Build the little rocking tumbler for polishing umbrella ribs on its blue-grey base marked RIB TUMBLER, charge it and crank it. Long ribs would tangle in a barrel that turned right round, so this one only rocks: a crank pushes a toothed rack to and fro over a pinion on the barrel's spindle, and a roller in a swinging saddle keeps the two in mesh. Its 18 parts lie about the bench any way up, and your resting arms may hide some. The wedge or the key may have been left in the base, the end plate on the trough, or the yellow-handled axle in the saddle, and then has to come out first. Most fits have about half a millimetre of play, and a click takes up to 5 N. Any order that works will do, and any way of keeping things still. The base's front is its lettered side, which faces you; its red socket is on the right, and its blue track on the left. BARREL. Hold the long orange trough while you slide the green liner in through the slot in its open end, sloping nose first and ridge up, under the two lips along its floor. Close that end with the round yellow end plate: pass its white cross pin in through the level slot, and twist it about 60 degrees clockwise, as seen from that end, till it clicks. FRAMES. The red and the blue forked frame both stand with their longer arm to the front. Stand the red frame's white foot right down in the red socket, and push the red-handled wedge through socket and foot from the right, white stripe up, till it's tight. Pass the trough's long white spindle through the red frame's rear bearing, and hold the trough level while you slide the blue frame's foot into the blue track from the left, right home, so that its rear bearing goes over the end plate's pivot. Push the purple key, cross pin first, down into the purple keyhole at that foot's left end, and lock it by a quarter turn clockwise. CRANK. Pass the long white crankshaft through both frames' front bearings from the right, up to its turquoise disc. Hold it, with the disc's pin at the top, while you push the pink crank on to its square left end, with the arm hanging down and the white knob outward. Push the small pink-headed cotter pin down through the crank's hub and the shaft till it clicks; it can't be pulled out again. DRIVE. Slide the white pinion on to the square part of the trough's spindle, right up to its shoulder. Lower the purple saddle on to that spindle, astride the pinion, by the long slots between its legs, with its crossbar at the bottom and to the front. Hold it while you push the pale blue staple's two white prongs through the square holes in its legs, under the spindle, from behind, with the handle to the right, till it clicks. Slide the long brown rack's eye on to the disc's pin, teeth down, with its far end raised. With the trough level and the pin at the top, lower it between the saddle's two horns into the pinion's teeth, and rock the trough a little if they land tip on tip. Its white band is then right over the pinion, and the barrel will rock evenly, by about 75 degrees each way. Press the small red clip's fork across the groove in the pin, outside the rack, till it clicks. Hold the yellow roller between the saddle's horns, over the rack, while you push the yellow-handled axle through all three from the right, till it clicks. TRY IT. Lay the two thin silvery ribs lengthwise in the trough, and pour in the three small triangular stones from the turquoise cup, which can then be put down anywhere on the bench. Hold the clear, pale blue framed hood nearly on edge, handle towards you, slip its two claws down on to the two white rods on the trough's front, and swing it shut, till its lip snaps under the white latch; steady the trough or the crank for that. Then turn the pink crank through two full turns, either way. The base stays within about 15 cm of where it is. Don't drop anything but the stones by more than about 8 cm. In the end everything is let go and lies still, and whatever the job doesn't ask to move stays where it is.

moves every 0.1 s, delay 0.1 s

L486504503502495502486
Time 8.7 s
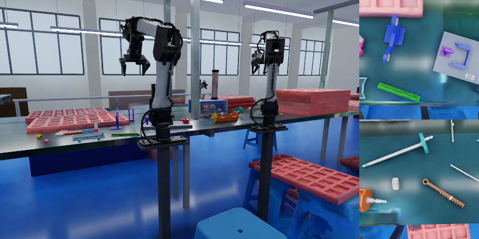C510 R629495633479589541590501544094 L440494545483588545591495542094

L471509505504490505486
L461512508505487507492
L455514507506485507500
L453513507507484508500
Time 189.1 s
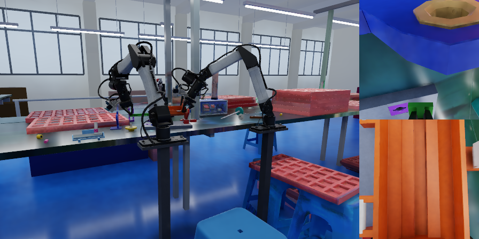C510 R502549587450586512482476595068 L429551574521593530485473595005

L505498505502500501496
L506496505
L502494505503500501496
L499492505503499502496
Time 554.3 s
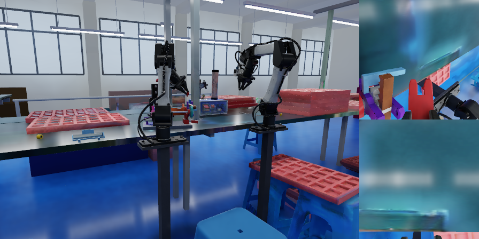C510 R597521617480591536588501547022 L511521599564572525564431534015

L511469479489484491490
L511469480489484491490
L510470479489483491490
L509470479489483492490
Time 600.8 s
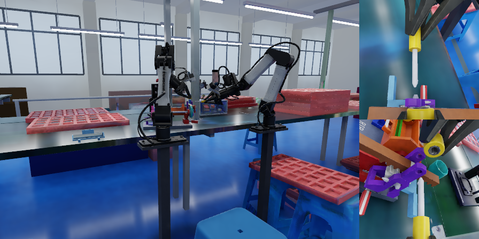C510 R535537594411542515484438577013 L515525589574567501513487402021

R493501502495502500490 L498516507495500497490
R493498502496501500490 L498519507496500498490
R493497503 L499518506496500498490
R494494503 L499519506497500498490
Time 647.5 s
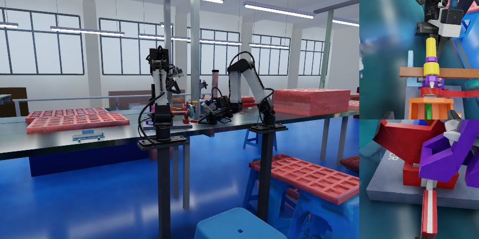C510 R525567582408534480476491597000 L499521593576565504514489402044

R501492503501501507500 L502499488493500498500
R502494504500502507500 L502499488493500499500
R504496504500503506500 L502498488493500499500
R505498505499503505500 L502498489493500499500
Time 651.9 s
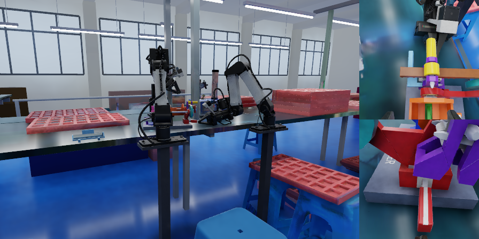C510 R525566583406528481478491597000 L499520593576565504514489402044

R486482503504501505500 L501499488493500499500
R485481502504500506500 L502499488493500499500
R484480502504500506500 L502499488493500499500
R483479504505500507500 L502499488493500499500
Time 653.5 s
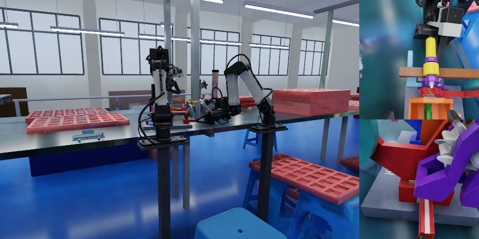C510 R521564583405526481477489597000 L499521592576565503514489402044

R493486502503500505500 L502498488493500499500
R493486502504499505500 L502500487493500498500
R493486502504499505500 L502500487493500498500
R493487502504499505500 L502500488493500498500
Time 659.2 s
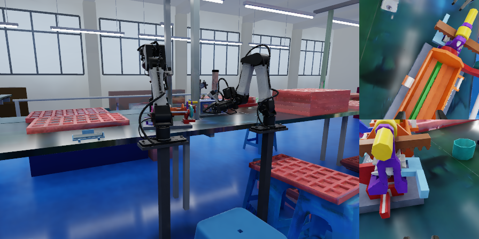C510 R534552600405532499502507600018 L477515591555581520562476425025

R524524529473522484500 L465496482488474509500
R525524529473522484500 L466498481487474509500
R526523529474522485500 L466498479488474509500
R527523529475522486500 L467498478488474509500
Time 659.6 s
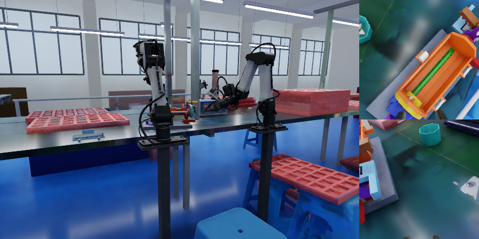C510 R538552611410541512523524594018 L467514588545586524579474445025

R529524528475522487500 L467500477488474508500
R529524526475523488500 L467500477488473508500
R531523525475523488500 L467501476488473508500
R532522524476523489500 L468500475488473509500
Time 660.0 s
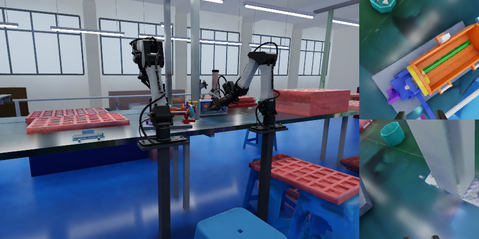C510 R543553621417551523544536582018 L458514583534591525591474469025

R534521524477524489500 L468499474489473509500
R535521523477524490500 L468499473489473509500
R536521521477524490500 L468499472490473509500
R537520520477524491500 L469500472490472509500
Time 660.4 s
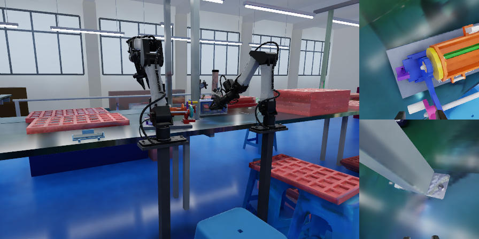C510 R550553631426559532563544564018 L450513578523594524597477494025

R539521518478524491500 L469500471490472509500
R540522516477525491500 L469499472491472509500
R541524515477525491500 L469499472491472509500
R542524514477525491500 L469499471491472510500
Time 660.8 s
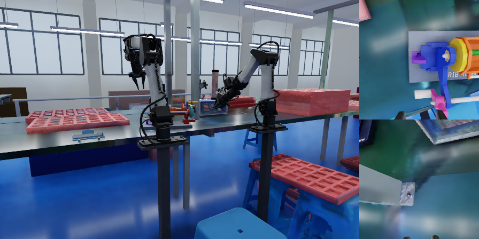C510 R558551640437566540577549541018 L442514571513597521596483521025

R543526513477526491500 L470499470491472510500
R544529511477526491500 L470498469492472510500
R545532508476526491500 L471498468492472510500
R547534506475526491500 L471497467492472511500
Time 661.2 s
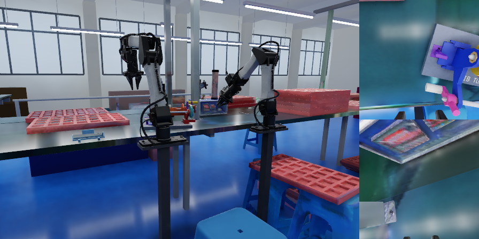C510 R567549648449572546585550517018 L435514565503599517588490546025

R548533505476527491500 L471497467492472511500
R548532504476527491500 L472497467492472511500
R548532503477527491500 L472497466492472512500
R549532502477527491500 L473497465492472512500
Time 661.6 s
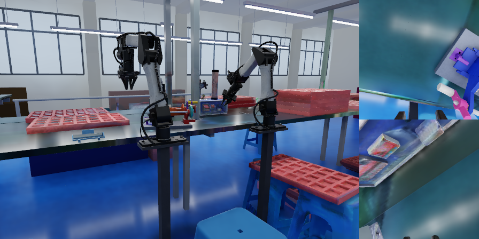C510 R577549655463579548587547489018 L428513558494599511574497567025

R550532500477527491500 L473497464493472512500
R550532498477528491500 L473496464493472513500
R551532497478528491500 L473496464494472514500
R551532495478528490500 L473496465494472514500
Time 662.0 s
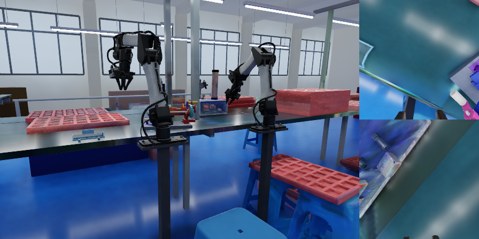C510 R587548661478585548583542463018 L422514550486599503555505584025

R552532493479528490500 L473496466495472515500
R553532492479528490500 L471496467495472516500
R553532491479528490500 L471498467495472517500
R554531490479529490500 L470498469496472518500
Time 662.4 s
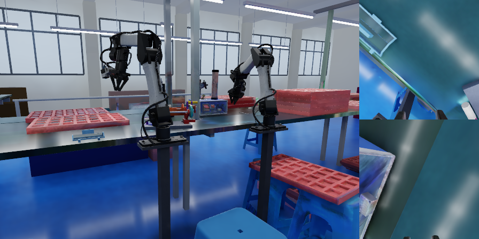C510 R599548666494589545572536440018 L417514541480598494531513594025

R554531488479529489500 L469499470497472520500
R554531485479529489500 L467499472499473522500
R555530483480529489500 L463502475500473524500
R556530480480529489500 L458504480502473527500
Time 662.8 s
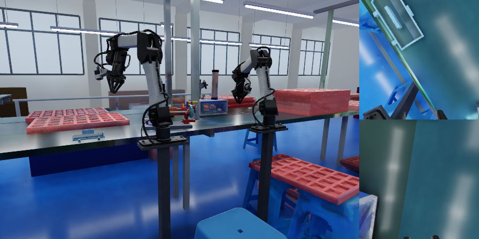C510 R611548671510591540555529421018 L415517530478596480507522597025

R556529478480529488500 L453511485504474530500
R556527477480529488500 L448517489506475533500
R554527475480527487500 L447522491507477534500
R552527473480526488500 L446524493508478535500
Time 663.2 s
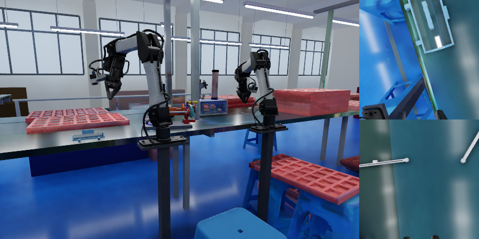C510 R623548674525591533533524409018 L413525520477592468483529594025

R543528471480521489500 L448516498509483533500
R544527470481521489500 L450515500508487531500
R547526470480523488500 L451514499508490530500
R551527473481525487500 L454514499507493526500
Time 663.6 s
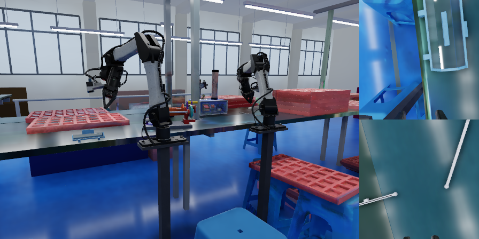C510 R633548675536590525515520403018 L410535514474589464468527591025

R551528474482524487500 L455510501506496524500
R541529469481518489500 L455502507506498524500
R534531469481513491500 L459497509505499523500
R529532472482510493500 L462494509505499521500
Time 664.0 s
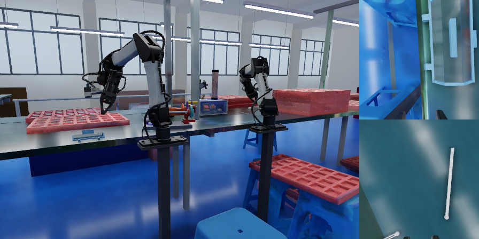C510 R644549676546587516498520402018 L408540512473589464464525590025

R527533475483508494500 L464492508504499520500
R526534475483507495500 L466492507504499520500
R522531474483506495500 L466492508504499520500
R519531474483504496500 L466492508504499520500
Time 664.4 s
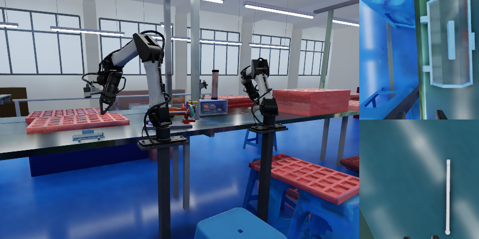C510 R648551676549586514493519402018 L408540512472589464464525590025

R516531474483503497500 L466492508504499520500
R517534473482502498500 L466492508503499520500
R518536473482502498500 L467492508504499519500
R517538473482502498500 L469492510505499517500
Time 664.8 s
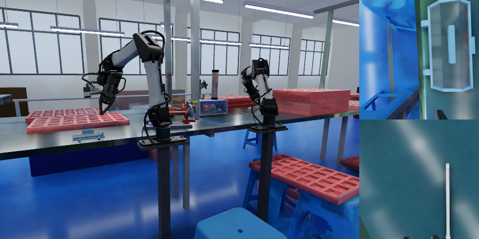C510 R649551676550586513492520402018 L406539511469587463463525589025

R515538473482501498500 L473493511506500515500
R513538473482501498500 L477495512506500512500
R512538473482501498500 L481497512505500510500
R512536474482500498500 L485499511505500507500
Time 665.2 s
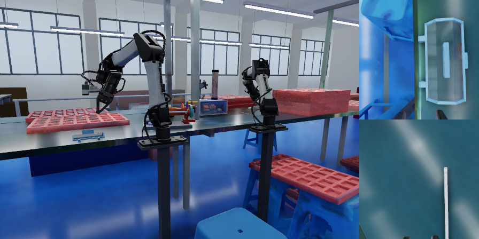C510 R650552676550586512491519402018 L403538511462585463460521589025

R512536474482500498500 L489500509504500505500
R512536473482501498500 L492500507503500503500
R510532476483500498500 L495501505
R506520481487500499500 L498501503
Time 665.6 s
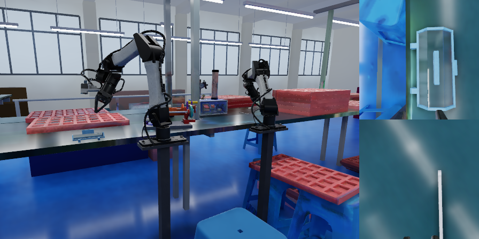C510 R652559672551586505490512401018 L400537513458584466459517590025

R502506487492499499500 L499501502
R500497492495499500500 L500501502
R500496495
R499496497
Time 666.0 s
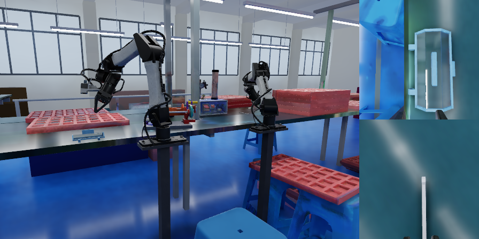C510 R653561669551586499491504400018 L400537513458584466459516590025

R499496500
R500496502
R500496503
R500497504
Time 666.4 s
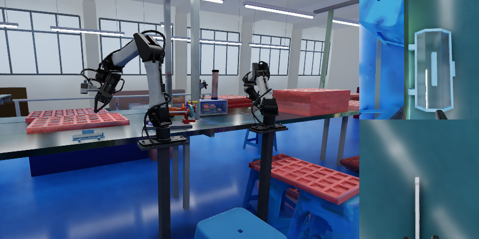C510 R653561668551586497491502400018 L400537513458584466459516590025

R500496504
R500497504
R500497503
R500498502
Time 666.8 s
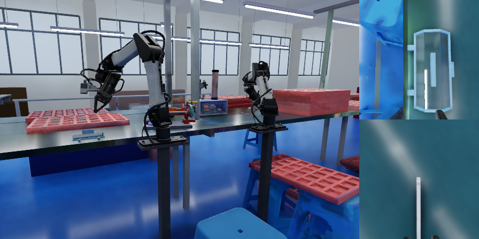C510 R653561668551586498491503400018 L399537514458584466459516590025

R499499502
R499499502
R500499501
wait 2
R499500504502492500500
R499500507502484500500
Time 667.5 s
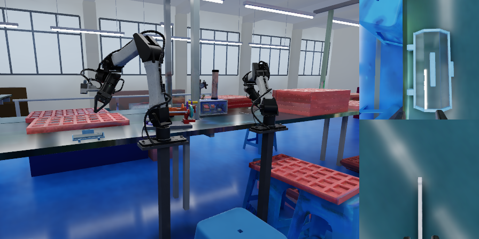C510 R653561669551586498492503400018 L400538514458584466459516590025

R499500509502478499500
R499494515505475499500
R499490518507474500500
R499490517507474500500
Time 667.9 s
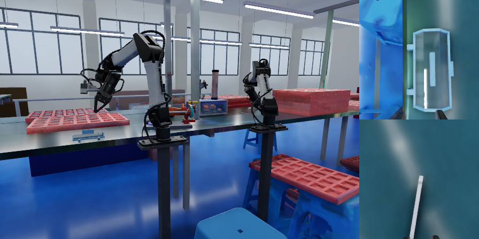C510 R653563667551586506513499401018 L400538514458584466459516590025

R499491516507474501500
R498493516506474501500
R497494516506474501500
R496493516506474501500
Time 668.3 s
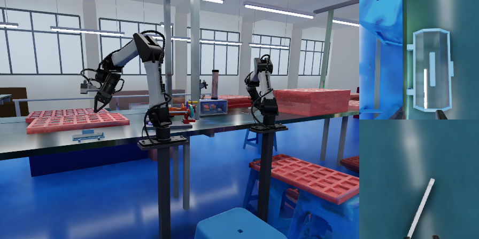C510 R653563667548586516536497407018 L400538514458584466459516590025

R496493515507474501500
R496492516507474501500
R496491516508474501500
R495491517508473501500
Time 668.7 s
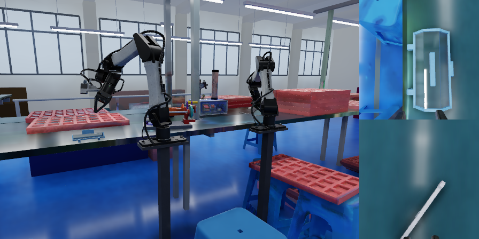C510 R653564667543587525556496417018 L400538514458584466459516590025

R495490516508473501500
R494490517508473501500
R494489517508473501500
R493489516508473501500
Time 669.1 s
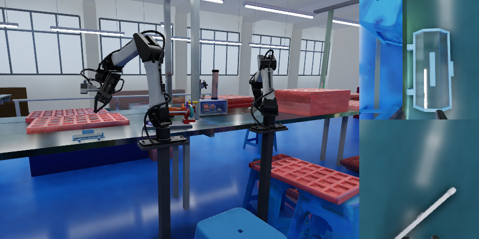C510 R653565667535588532573496432018 L400538514458584466459516590025

R493489515508473501500
R493489515509472501500
R492488515509472501500
R492488515509472501500
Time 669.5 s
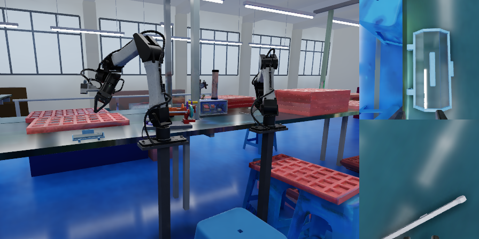C510 R653566667526589538587496450018 L400538514458584466459516590025

R491487515509472501500
R491487514509472501500
R490488512509472502500
R490488511508472502500
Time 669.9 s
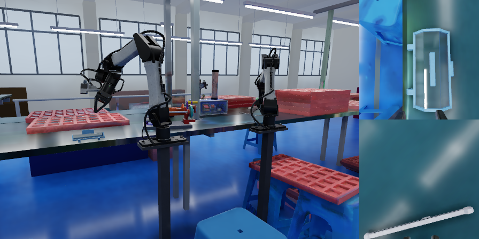C510 R653566667516590541596497471018 L400538514458584466459516590025

R490488511509471502500
R489488511509471502500
R489488511508471502500
R489489510508471502500
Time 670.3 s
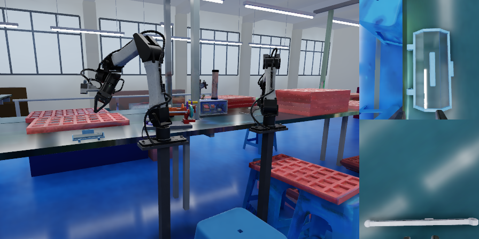C510 R653566667505590544600498494018 L400538514458584466459516590025

R488490510507471502500
R489490510506472503500
R489491511506472503500
R489496509505472504500
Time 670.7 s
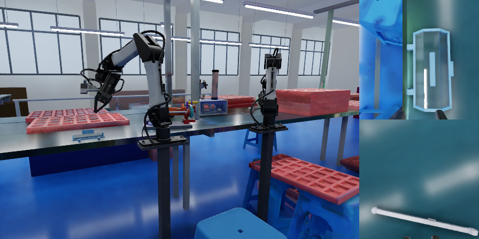C510 R653563667495589546599497517018 L400538514458584466459516590025

R488503505503471504500
R487506503501471505500
R486504503502471505500
R486502503502472505500
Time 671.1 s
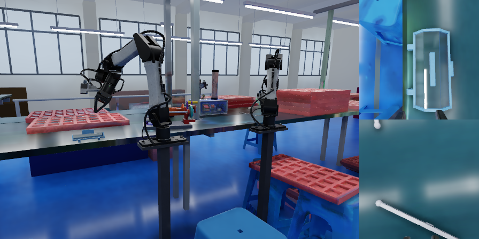C510 R654564668485589542592497539018 L400538514458584466459516590025

R486502501502472505500
R486503500502472506500
R486504500501472506500
R486505499501473507500
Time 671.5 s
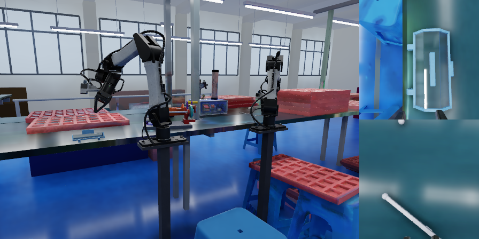C510 R654563669476590537580497560018 L400538514458584466459516590025

R486504498501473507500
R485504496501473507500
R485504495500473507500
R485504495500473508500
